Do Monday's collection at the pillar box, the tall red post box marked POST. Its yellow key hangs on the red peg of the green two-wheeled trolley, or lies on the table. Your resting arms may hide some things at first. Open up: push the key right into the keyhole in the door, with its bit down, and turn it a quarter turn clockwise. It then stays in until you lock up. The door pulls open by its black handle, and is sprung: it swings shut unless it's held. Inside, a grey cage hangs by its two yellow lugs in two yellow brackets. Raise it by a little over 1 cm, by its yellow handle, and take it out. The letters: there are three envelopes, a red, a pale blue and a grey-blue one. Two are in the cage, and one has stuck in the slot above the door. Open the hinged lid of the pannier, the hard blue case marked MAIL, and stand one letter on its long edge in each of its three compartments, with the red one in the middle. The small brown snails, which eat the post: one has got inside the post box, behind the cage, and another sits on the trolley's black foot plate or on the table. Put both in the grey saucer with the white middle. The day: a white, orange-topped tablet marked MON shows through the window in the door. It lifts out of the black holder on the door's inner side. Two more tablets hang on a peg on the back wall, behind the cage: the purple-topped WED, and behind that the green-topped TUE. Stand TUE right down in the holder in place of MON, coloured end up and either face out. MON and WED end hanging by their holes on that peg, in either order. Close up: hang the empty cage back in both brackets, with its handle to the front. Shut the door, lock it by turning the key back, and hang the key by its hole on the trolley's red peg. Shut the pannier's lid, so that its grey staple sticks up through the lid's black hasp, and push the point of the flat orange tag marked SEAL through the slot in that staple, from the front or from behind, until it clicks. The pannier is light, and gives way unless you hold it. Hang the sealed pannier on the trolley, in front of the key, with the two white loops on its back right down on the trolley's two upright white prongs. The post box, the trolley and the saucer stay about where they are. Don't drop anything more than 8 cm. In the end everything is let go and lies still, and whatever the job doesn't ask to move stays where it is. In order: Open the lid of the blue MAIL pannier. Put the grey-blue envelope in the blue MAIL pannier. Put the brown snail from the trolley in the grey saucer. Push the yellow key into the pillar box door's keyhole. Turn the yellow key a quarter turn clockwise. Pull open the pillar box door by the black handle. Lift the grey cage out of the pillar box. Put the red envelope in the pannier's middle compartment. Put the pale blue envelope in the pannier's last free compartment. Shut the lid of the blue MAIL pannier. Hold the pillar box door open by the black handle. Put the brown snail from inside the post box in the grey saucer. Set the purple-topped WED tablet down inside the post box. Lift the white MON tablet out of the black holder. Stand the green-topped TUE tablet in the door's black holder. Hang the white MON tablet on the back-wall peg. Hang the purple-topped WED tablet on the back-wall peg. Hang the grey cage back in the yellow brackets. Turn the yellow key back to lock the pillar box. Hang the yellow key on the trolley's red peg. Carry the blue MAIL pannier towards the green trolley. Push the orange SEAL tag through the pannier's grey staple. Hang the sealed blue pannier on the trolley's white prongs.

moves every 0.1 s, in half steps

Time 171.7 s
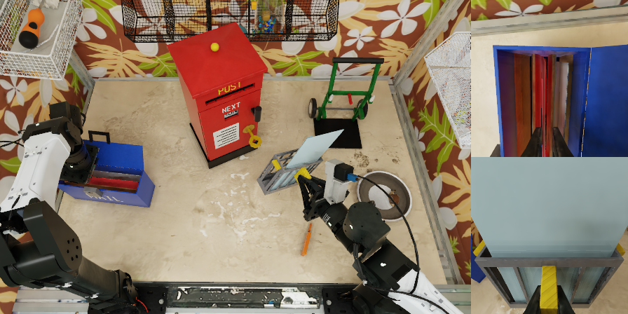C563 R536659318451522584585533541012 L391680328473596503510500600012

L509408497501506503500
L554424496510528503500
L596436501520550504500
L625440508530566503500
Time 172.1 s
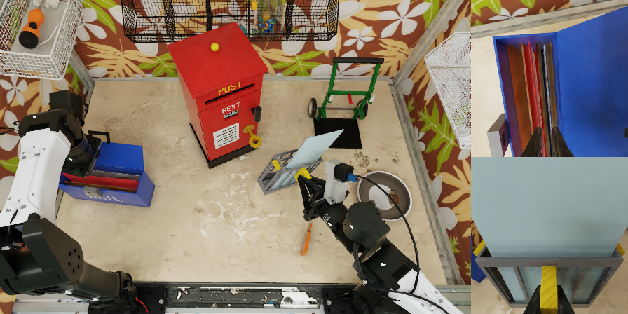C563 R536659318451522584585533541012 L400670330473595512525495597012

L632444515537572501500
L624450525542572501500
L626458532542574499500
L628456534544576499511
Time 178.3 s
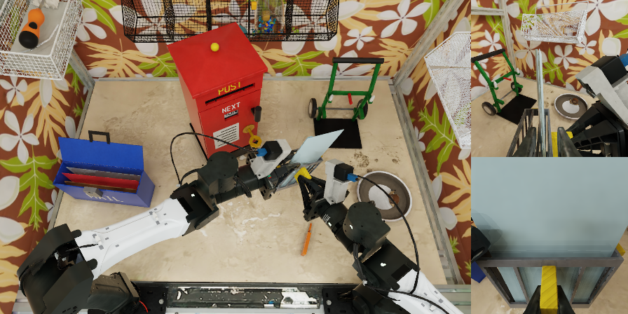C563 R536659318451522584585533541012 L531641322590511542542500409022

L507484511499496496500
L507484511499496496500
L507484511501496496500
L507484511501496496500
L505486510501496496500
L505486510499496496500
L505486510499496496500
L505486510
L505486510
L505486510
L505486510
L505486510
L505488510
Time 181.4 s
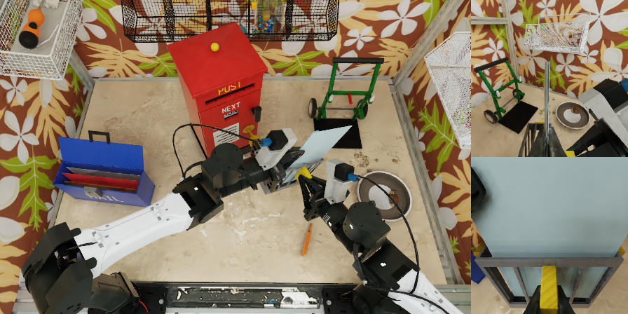C563 R536659319451522585585533540012 L534632324590506544544499410003

L530400512
L528418511496498507498
L527438513492498512498
L529448515489498515498
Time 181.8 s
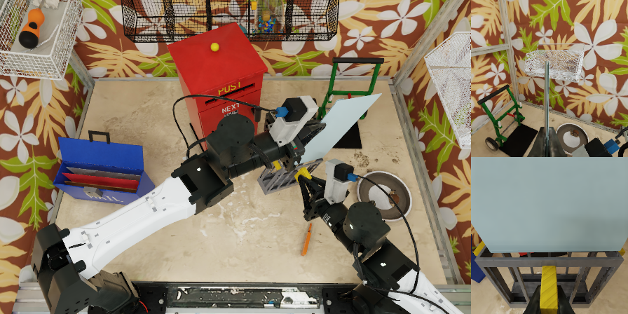C563 R536659318451522584585533541012 L540610326590501543543500410003

L528448517489498515498
L517480512489498515498
L505514506489498515498
L499544502489498515498
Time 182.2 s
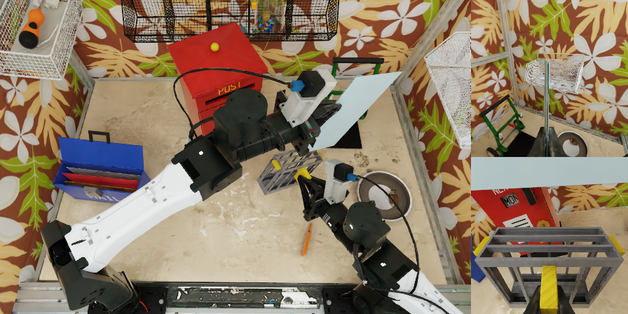C563 R536659318450522584585533541012 L543600328590502543543500410003

L499544504489498513498
L499534504493498510498
L499530502493498508498
L499526502495498509498
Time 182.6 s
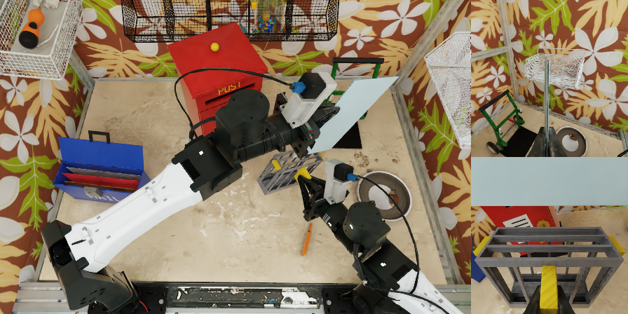C563 R536659318450522584585533541012 L543602328590505543543499410003

L499526502496498507498
L499524502496498507498
L499524502496498507498
L499522502496498507498
L499522502496498507498
L499522502496498507498
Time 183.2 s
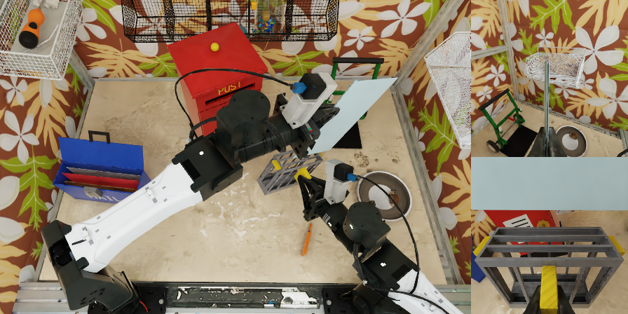C563 R536659318450522584585533541012 L543603328590506543544499410003

L499522502496498505498
L499520502496498505498
L499518502
L499518502
L499518502
L499518502
L499518502
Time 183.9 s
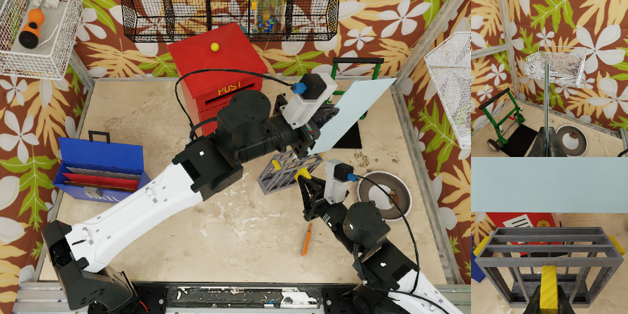C563 R536659318450522584585534541012 L543603328590507544544499410003

L499518502
L499516502
L499514502
L500512500
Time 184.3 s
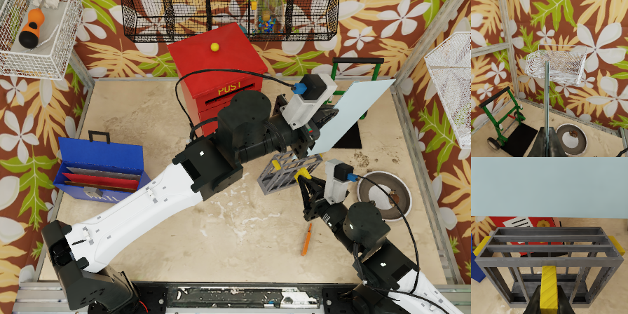C563 R536659318450522584585534541012 L543604328589507544544499410003

L500512500
L499512502
R526540529511512485490 L456476501494492498498
R552582561520524471490 L412440499489484494498
R571608592521528454490 L366414493483476493498
R577604608518524443490 L333388484481470488498
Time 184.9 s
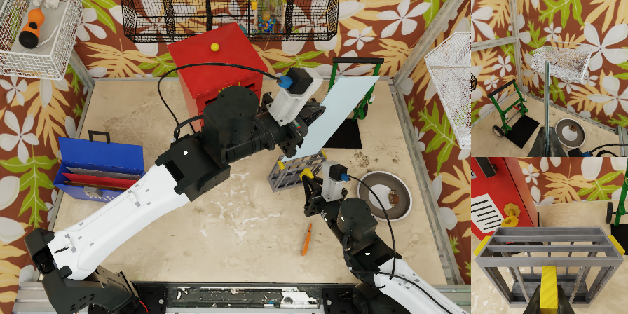C563 R544678327464532588593519531012 L533600328586511549550493414003

R547530622529518457490 L315396481477466486498
R514470633539514470490 L316422479470464488498
R483452625533510483490 L316466483463458492498
R474452615528508492490 L318498486456454494498
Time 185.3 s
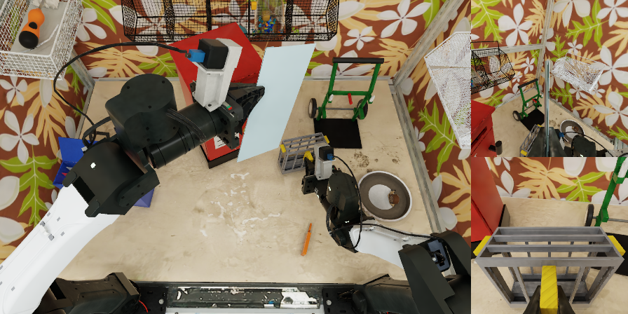C563 R547685346476532592597502525012 L505587326576513564565480427003

R472456602524508497490 L320526487451450495498
R470474595516508497490 L320544487447446494498
R468490593509508497490 L323562488446440491498
R467494590508508496490 L327576489446436491498
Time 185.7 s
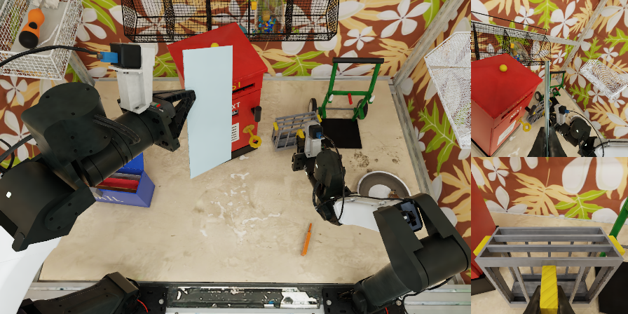C563 R542682362479526594598501522012 L477590326556526579581463455003

R467498590507508498490 L333586491447432489498
R468502588505508497490 L337590492447430487498
R473510571503508497490 L343590492452428485498
R480516555501506496490 L350588490455426484498
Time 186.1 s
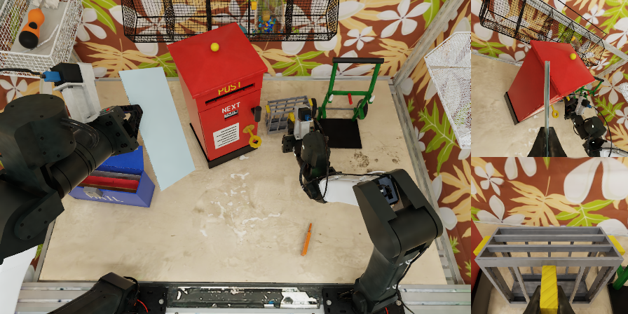C563 R537682376481523596598501520012 L452602326527544586587451498003

R489526534497504495490 L357586488459424483498
R494530525497504495490 L359584487461424483498
R498530520 L360586485463422484498
R498528520 L363588482463422484498
